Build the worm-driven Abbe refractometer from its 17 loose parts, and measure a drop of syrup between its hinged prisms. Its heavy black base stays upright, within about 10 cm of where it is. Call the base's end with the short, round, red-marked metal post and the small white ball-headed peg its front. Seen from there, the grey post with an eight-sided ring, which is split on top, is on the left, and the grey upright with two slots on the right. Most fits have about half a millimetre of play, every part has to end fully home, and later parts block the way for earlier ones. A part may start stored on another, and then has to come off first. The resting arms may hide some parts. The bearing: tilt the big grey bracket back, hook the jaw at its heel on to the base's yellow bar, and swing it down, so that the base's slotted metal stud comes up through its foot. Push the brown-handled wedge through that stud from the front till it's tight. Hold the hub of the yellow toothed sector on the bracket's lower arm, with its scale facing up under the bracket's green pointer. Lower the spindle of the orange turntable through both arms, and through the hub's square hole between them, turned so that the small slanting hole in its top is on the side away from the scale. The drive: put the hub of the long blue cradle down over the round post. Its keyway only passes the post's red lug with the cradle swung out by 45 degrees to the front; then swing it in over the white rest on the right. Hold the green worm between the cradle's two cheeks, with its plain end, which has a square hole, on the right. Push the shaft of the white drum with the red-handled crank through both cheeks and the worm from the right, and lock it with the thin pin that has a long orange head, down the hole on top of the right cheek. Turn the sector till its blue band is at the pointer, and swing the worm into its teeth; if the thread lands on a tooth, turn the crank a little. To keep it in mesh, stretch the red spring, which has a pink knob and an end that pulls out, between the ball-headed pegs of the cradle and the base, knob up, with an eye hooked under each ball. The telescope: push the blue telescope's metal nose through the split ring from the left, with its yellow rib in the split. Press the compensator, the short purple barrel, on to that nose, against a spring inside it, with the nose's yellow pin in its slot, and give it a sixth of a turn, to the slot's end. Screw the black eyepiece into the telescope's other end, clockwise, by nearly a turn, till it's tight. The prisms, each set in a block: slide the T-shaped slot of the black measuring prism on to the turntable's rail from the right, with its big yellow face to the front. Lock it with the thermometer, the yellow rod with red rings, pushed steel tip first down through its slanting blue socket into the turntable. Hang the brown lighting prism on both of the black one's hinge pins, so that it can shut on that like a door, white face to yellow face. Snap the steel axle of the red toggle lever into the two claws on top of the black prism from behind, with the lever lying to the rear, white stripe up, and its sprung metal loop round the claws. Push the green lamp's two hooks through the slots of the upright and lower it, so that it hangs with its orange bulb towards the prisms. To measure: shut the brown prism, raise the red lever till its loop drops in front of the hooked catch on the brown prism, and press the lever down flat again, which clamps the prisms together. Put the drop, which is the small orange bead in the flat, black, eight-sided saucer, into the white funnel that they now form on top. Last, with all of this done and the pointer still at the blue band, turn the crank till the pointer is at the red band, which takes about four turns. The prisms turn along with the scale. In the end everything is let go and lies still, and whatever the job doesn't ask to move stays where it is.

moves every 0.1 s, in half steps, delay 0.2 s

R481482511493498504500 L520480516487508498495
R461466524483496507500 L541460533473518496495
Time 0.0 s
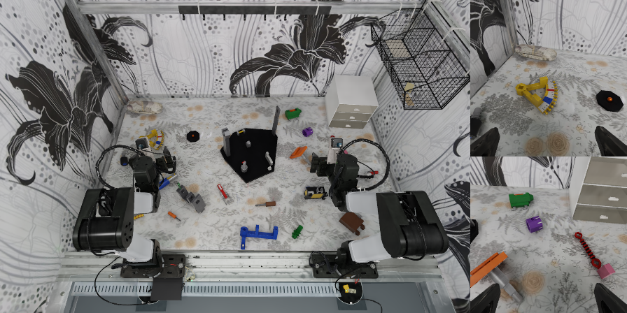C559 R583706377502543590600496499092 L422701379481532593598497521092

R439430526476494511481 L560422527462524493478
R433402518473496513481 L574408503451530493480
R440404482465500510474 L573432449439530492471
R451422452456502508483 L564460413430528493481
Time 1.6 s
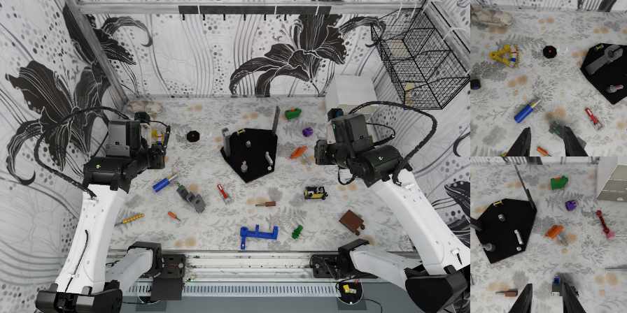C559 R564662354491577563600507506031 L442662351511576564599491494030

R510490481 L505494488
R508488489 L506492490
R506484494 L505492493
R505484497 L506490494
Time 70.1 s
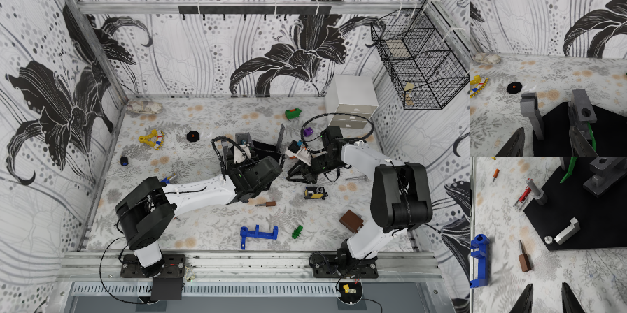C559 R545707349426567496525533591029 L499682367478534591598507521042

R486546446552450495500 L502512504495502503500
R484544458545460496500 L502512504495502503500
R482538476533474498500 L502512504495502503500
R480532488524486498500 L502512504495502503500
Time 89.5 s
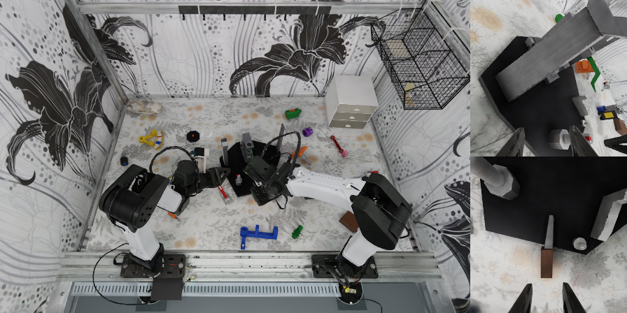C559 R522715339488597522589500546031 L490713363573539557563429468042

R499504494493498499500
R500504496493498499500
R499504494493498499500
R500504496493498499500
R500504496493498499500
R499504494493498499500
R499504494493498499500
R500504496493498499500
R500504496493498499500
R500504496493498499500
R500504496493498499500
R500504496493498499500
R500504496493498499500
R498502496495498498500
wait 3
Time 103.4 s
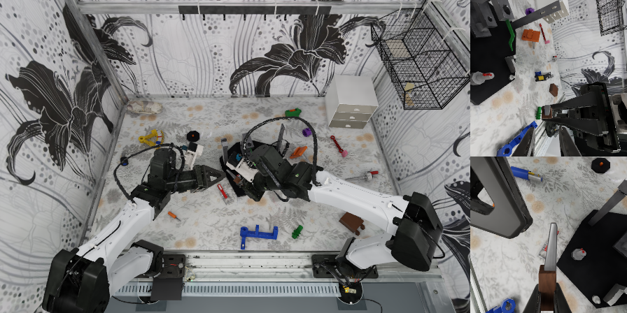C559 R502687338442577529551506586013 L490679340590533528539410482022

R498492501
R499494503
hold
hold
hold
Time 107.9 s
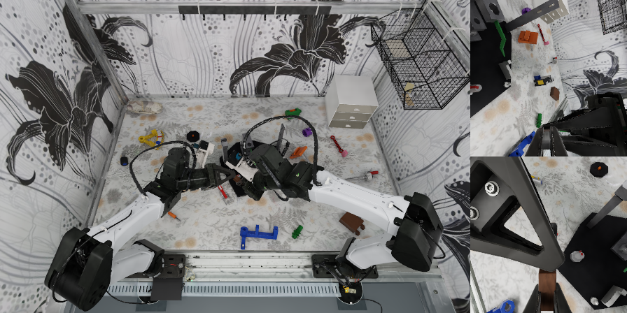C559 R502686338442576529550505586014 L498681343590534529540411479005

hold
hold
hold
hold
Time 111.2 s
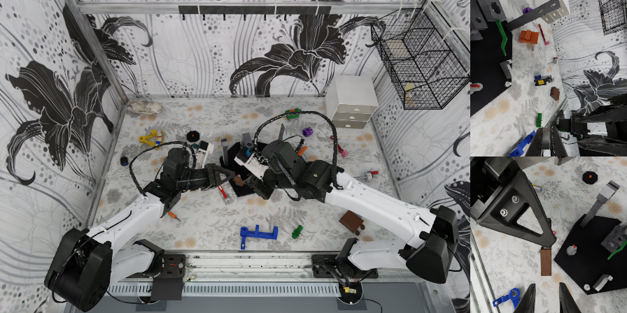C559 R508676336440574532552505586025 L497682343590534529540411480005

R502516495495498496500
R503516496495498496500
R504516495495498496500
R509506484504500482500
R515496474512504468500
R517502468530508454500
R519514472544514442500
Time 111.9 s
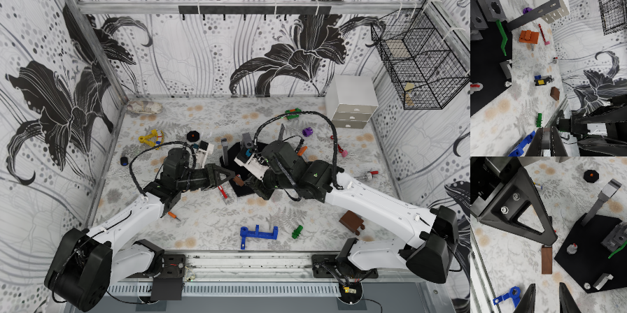C559 R508675334443576532551502586025 L497682343590534529540411480005

R528528480554520436500 L503494496483502498495
R534528491565522435500 L504486491464502497495
R534508495575522445505 L507484483443502495495
R530490497583518452505 L508484482427502496495
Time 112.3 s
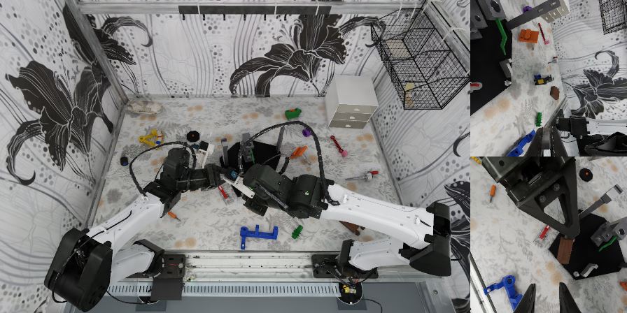C559 R506676325462578549546470584025 L498682342590535526540410483005

R526480497584516461500 L507494476417502498495
R525484500581514465500 L504504470410500499495
R526496515565514474500 L507504467413500499495
R522502529549514480500 L509500466419500501495
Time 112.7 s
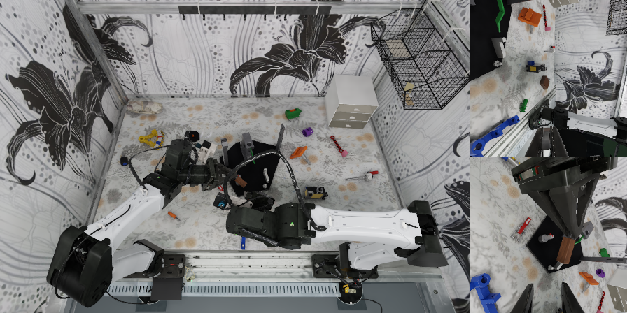C559 R506674320474560575539435565029 L499678339591538513537408511005

R516500530533512489500 L513500474435500501495
R509500520523508492500 L518502479448500501495
R510506515516506491500 L513502486464498501495
R511510512513506491500 L510500490476500502495
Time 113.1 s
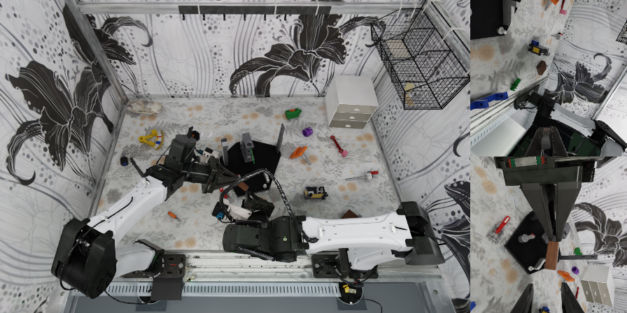C559 R507673322478548585537424553029 L501678336591540502537415537005

R512512509510506490500 L506496494485500501495
R512512509510506490500 L505496497487500500495
R512514509509504488500 L505494497489500501495
R511514508508504489500 L506494499489500501495
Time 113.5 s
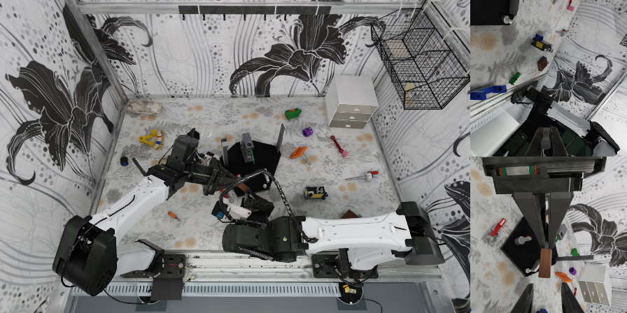C559 R507672322478547586538423552029 L501679335591541500537417543005

R511514508508504489500 L506494499491500500495
R511514508509504491500 L504494500491500500495
R511514508509504491500 L504496500491500500495
R513514507509506491500 L504496500491500500495
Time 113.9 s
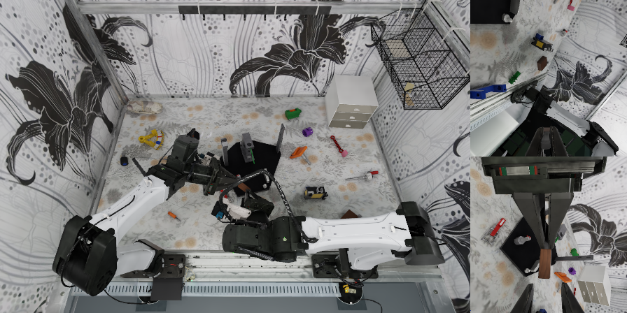C559 R507672322478547586538423551029 L501679335591541500537418543005

R514514508508506489500 L504496500491500500495
R514514508508506489500 L504496500491500500495
R514514508508506489500 L504496500493500499495
R513514507508506489500 L504496500493502499495
R513514507508506489500 L504496500494502501495
R513514507507504492500 L504496500494500501495
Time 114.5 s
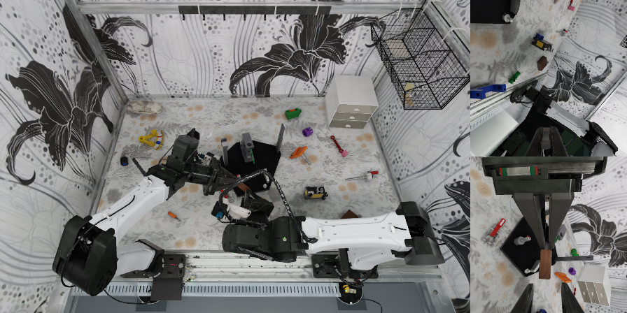C559 R507673322479546586537422551029 L501679335591541500537418544005

R512510505506504494500 L504496500494500501495
R512508505506504494500 L504496500494500501495
R510506506506504494500 L504496500494500501495
R509506504504504495500 L504496500494500501495
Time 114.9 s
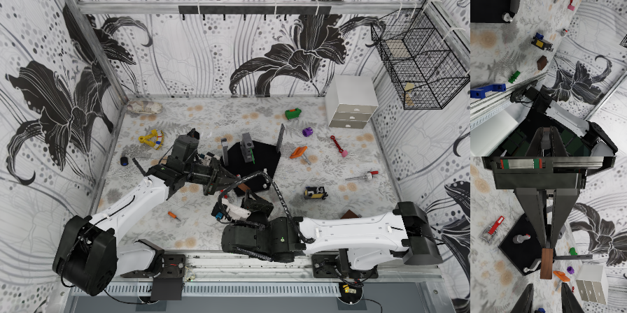C559 R507673322480546587536421550029 L501679335591541499537418544005

R509506504504504495500 L504496500494500501495
R509506504504504495500 L503496501494500501495
R509506504504504495500 L503498501494500501495
R509506504504504495500
R509506504504504495500
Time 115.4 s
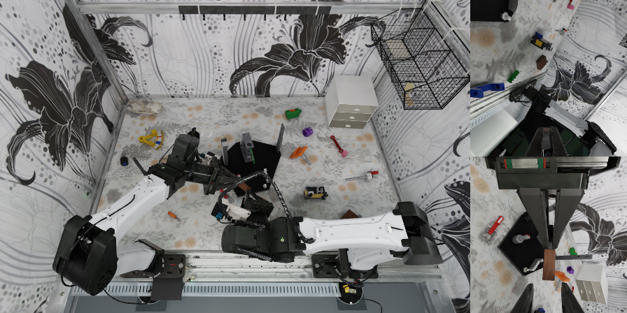C559 R507673322480546587536421550029 L502678335591541499537418545005

R509506504504502495500
R506506503504502495500
R505506502
R503504501
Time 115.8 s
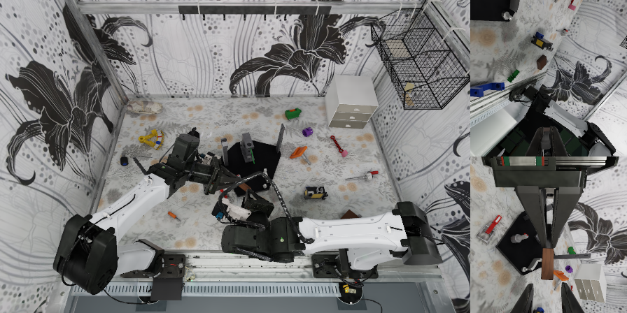C559 R508674323481545588536420548029 L502678335591541499537419546005

R503504501
R503504501
R503504501
R503506501
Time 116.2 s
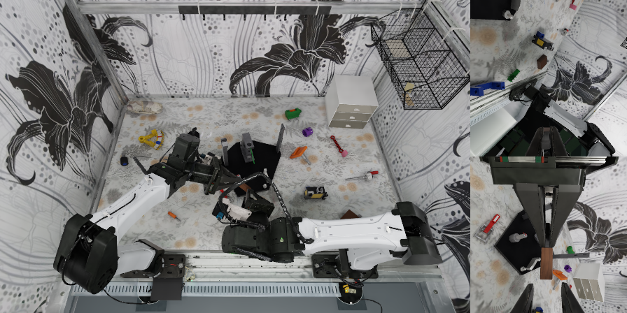C559 R508674323482544588536420548029 L502678335591541498537420546005

R503506501
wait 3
R498502505
R497504511501502502500
R496504509
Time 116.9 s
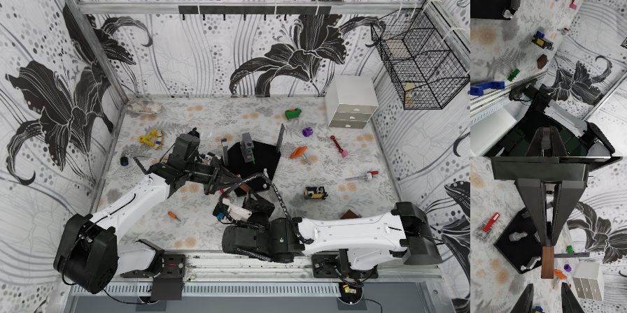C559 R508674323482544588535419547029 L502678335591541498537420546005

R496502505
R496500500
R496500500
R496500500
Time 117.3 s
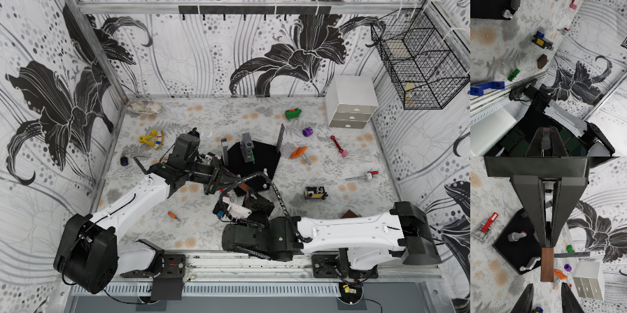C559 R508675324483544588536420547029 L502678335591541498537420546005

hold
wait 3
R497504511
R496508518
R495510521
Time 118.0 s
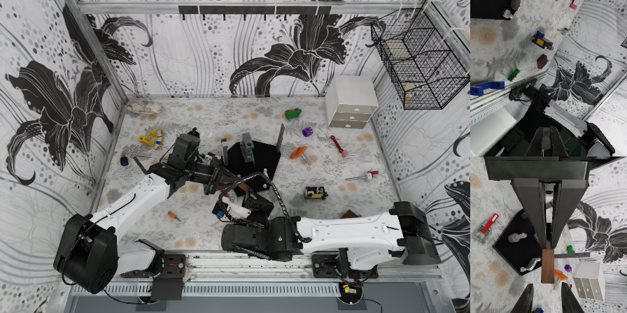C559 R508675324483543588537420547029 L502678335591541498537420546005

R492508518
R490506515
R489508513
R489510513
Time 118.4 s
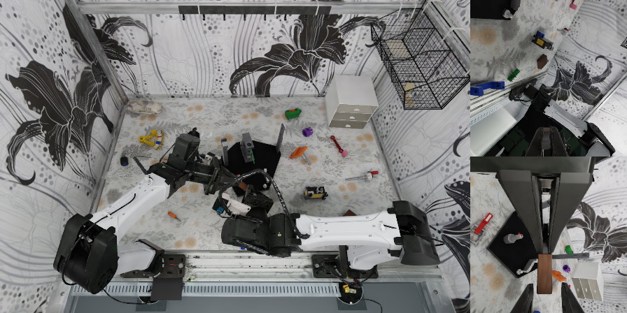C559 R508676328484542589537419545029 L502678335591541498537420546005

R488512511496496500500
R488512507496494500500
R488510502494494501500
R489508497495494503500
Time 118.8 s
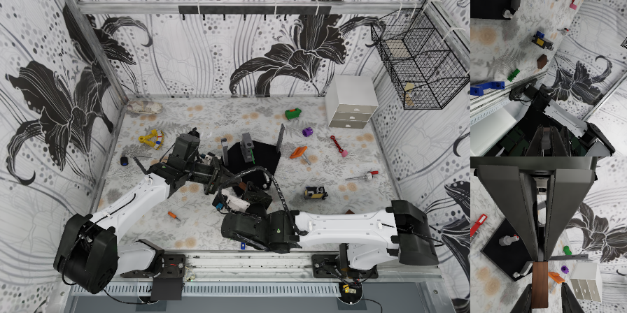C559 R508677331485541590536418544029 L502678335591541498537420546005

R491506496493494504500
R491506496493496504500
R493506495494496501500
R493504495495496503500
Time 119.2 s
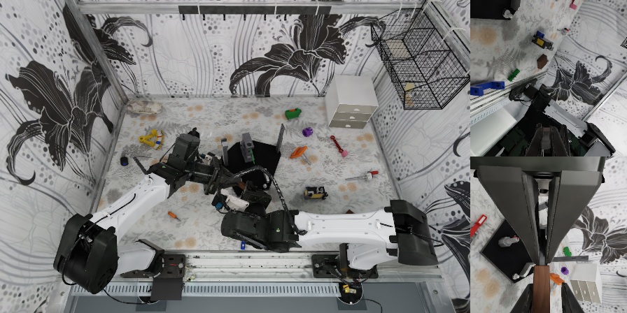C559 R508677331485541590536418544029 L502678335591541498537420546005

R493504495495496503500
R493504495495496503500
R493504495495496503500
R494506497495496503500
R494504497495496503500
R494504497495496503500
R496502497
hold
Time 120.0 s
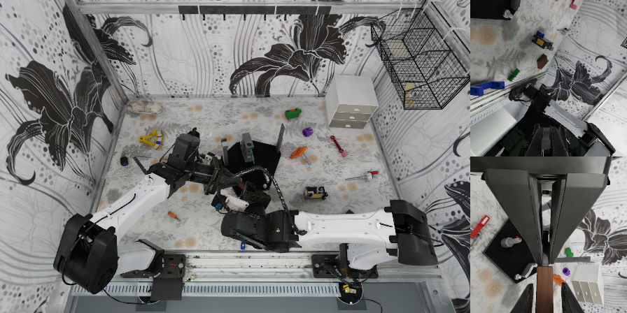C559 R507678331484542589536418545029 L502678335591541498537420546005

hold
R499500498498500501471
R499500498498500501471
R500500500498500501487
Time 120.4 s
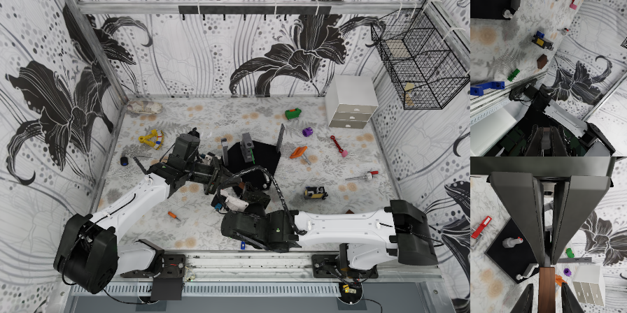C559 R507678330483543589536419546014 L502678335591541498537420546005

R500500500498500501487
R500500500498500501487
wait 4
L500500500500500500514
L500500500500500500512
L500500500500500500509
hold
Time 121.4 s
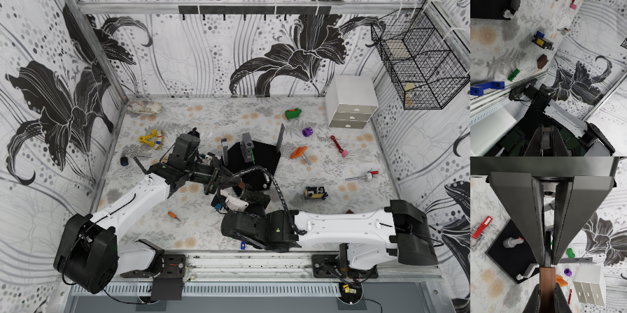C559 R507678330483544588536419547014 L502678335591541498537420546016

R500496500
R500496500
R500494500
R500494500
R500494500 L485494501
R498494501 L472488504
R498494501 L464486501
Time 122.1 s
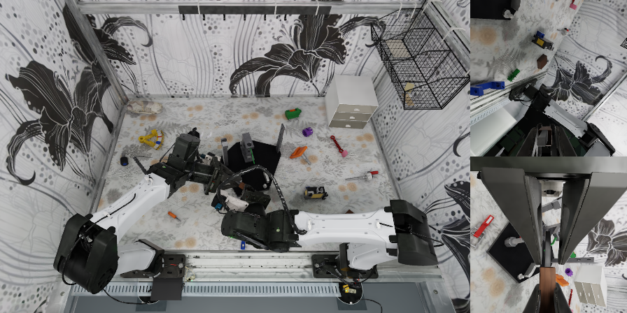C559 R507679330483544588536419547014 L502678335591541498537420547016

R498494501 L470490500
R498494501 L476492493
R498494501 L478490489
R498494501 L476488493
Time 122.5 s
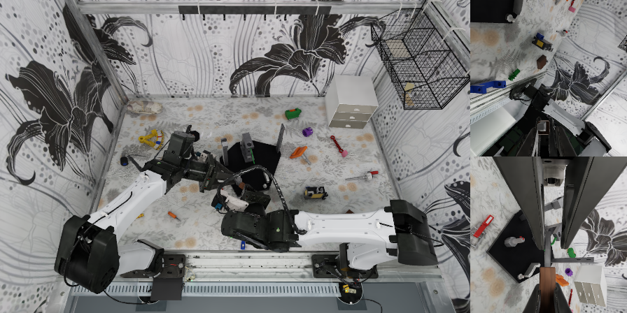C559 R507678330483544588536419547014 L498677336591541498537420547016

R498494501 L476486493
R497494499 L476486493
R498494501 L477488492
R500494500 L480490493
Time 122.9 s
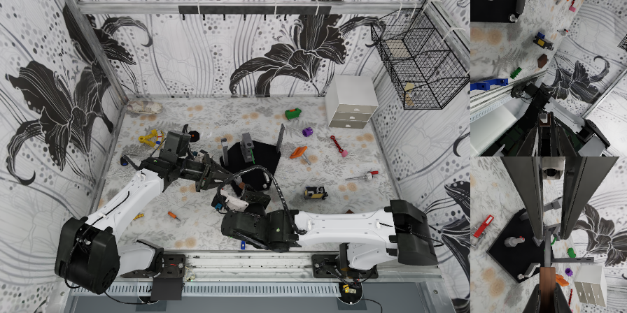C559 R507678330483544588536419547014 L495676336591541498537420547016

R500496500 L486492492
R500496500 L491494491
R500496500 L492494493
R500496500 L493492495
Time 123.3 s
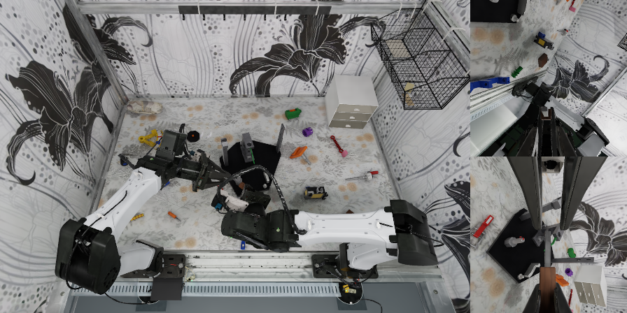C559 R507678330483544588536419547014 L494675336591541497538420547016

R500496500 L494492497
R500496500 L494492497
R500496500 L494492497
R500496500 L494494497
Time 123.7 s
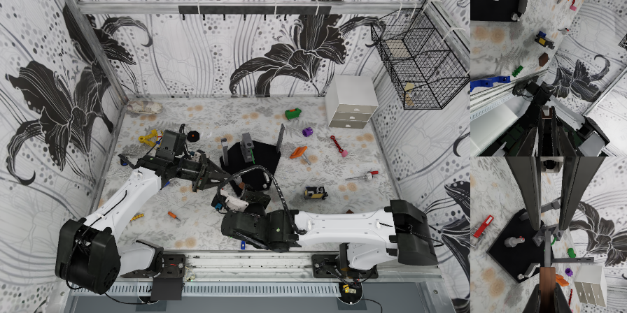C559 R507678330483544588536420547014 L493675335591541497538420547016

R500496500 L494494497
R500496500 L494494497
R500496500 L494494497
R501496502 L494494497
R501496502 L494494497
R501496502 L496496497
R500496500
R500496500
R501496502
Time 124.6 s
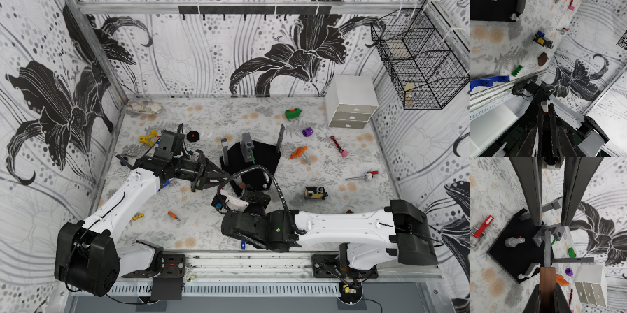C559 R507678330483544588536420547014 L493674335591541497537420546016

R502472508497504504490 L475498504504500503500
R505446513496506509490 L453498510507498505500
R507478526483516527490 L452534529522498515500
R513528536470526541490 L467576536532500526500
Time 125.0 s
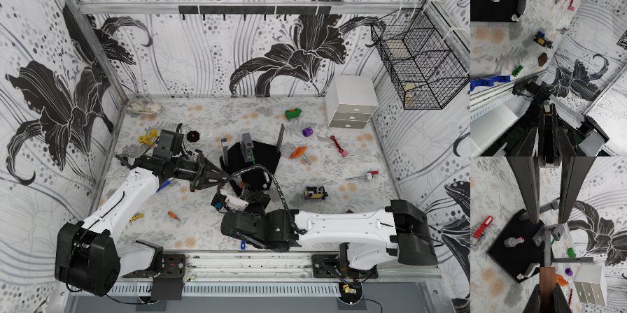C559 R506675331483544588538420547014 L489673337591541500537419545016

R521586539460532552490 L486606542538500532500
R516616534454536557490 L495622549541496534500
R514640531453538560490 L503610555542494532500
R509644529453540564490 L508596561545490528500
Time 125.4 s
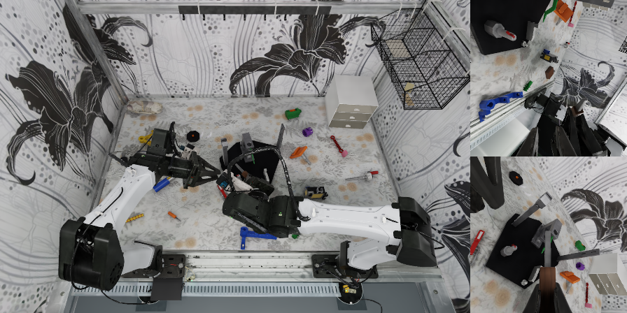C559 R510678339487551585563438547014 L486683341586550508545417532016

R512640530456542565490 L513578561540490524500
R512634530458542566490 L516566555533488519500
R508618532465538560490 L521552548523490513500
R506608531469532556490 L522546536515490508500
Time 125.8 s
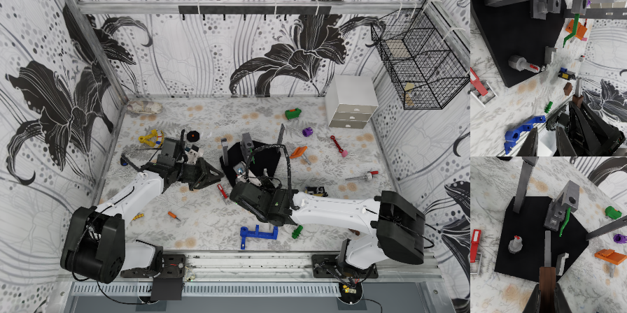C559 R516698346491565576587468538014 L488695347581556518554418518016

R498588533477522542490 L520538528510490506500
R494574535484514534490 L517534518505490504500
R489556534489506522490 L510528515502490504500
R490548528492500515490 L503526510500492504500
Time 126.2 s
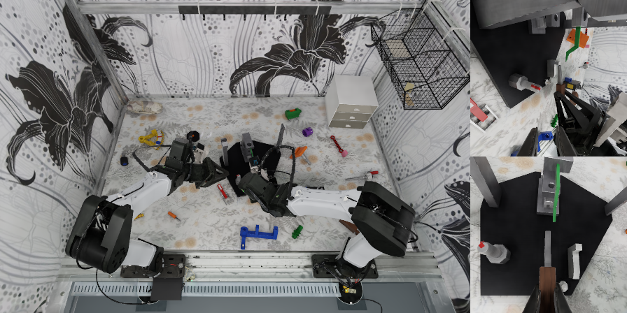C559 R519712353490571569597491523014 L492698351580556522555417513016

R491538521494496510490 L498526505498492505500
R492532518495494507490 L496526502497494506500
R493526508495494503490 L498526501496494505500
R494524501496492500490 L497526499496494505500
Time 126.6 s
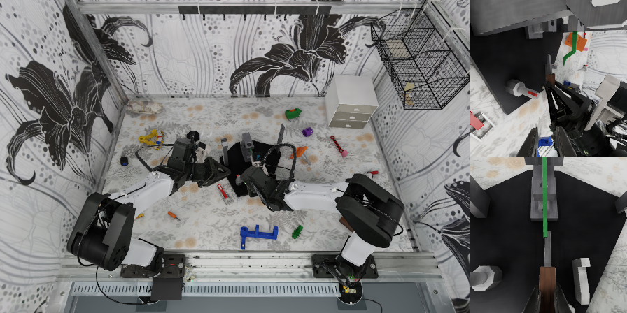C559 R519716358487572569598498520014 L492698352579556524555417512016

R493520495497492499490 L497526499496494505500
R493516495497492499490 L497526499496494505500
R494518494497492499490 L497526499496494505500
R497520495496492497490 L497526499496494505500
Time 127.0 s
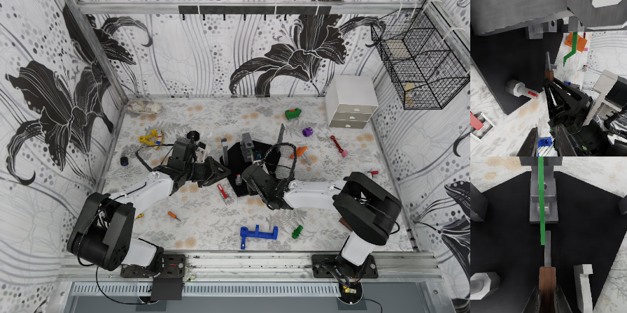C559 R518716359487572569598499520014 L492698352579556524555417512016

R496520493496492497490 L497526499496494505500
R496520493496492497490 L497526499496494505500
R498520492495494498490 L497522499497496504500
R498520492495494498490 L498518501
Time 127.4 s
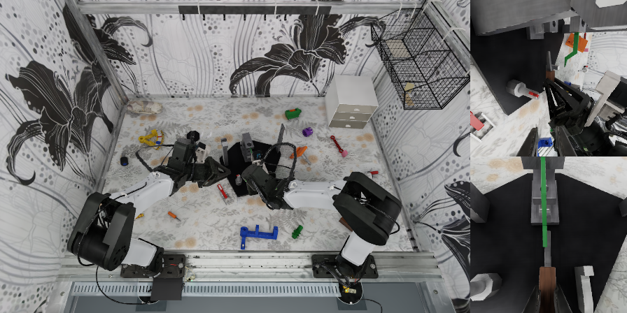C559 R518716359486571569598499520014 L492699352579556524555418514016

R498520492495494498490 L498516501
R498522492496494497490 L497518499
R498520492496494497490 L497518499
R499518494496494497490 L497518499
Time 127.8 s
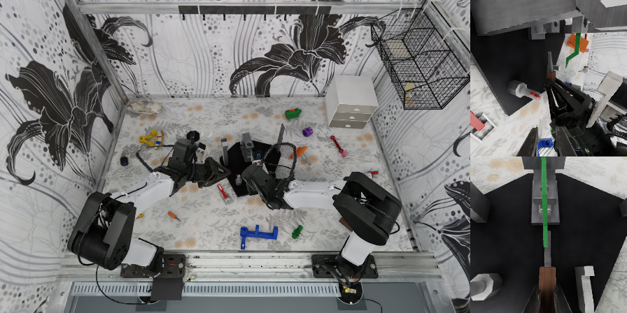C559 R518716359486571569598500521014 L492699352579556525555417513016

R501518493496494497490 L497518499
R501516493496494497490 L497518499
R501516493496494497490 L497514499
R502516495496496497490 L500508500
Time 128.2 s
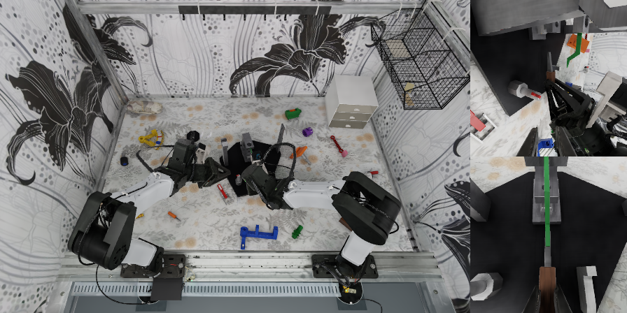C559 R518717359485572568598500521014 L492700352578557525555418514016

R502516495496496497490
R502516495496496497490
R502516495496496497490
R502516495496496497490
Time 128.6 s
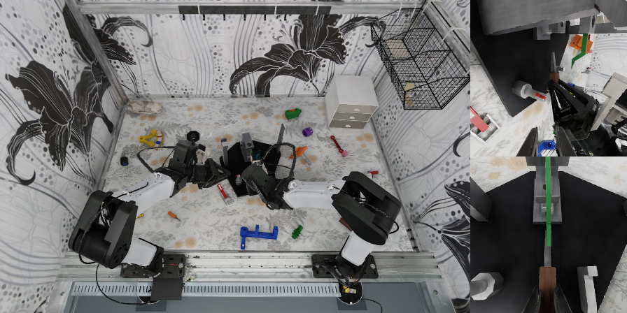C559 R518717359485572568598500521014 L492701352578557525556418514016

R502516495496496497490
R502514495
R503510496
R503506496
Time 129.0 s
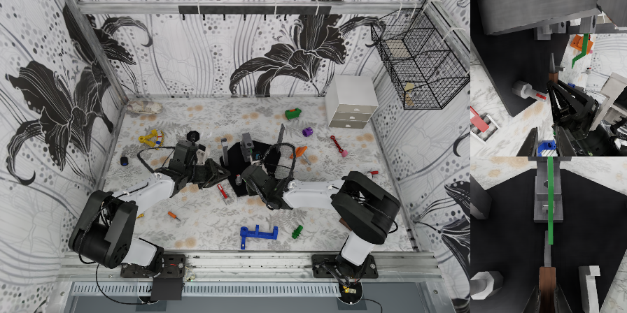C559 R517718359485573567597499522014 L492702352578558525556418515016

R504504498
R502504499
hold
hold
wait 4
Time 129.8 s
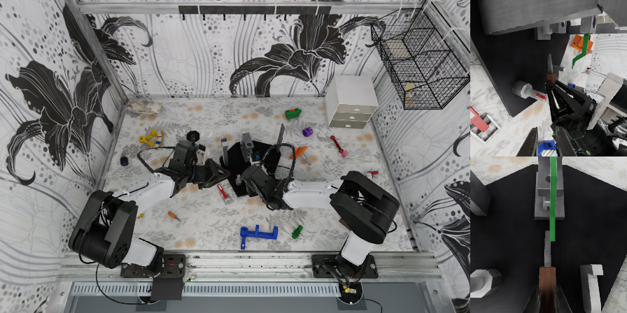C559 R518719358485573567597499523014 L492702352578558525556418515016

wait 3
R500502504
R499504510503500501490
R497506515
R495504516504500503490
R493502517
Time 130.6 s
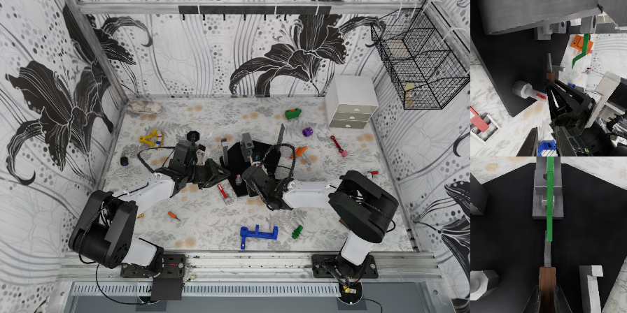C559 R518720359485573567597499523014 L492702352578558525556418515016

R491500516506500506490
R489498517505500504490
R488496520503500505490
R490494515
